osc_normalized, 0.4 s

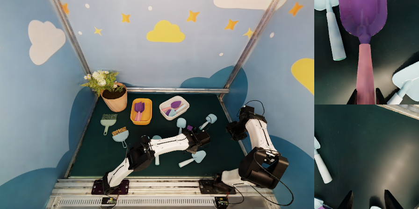R 263 -422 146, 17 -7 -98, -93 -35 -14, 44. L 218 -151 81, 36 -15 -92, -45 -89 -3, 23. Camera -116 70 872, 65 -3 -76, 0 -100 3

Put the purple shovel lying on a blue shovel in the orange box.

[0.000, 0.000, 0.000, 0.000, 0.000, 0.000, 0.03, 0.230, 0.284, 0.048, -0.048, -0.059, 0.095, 0.84]
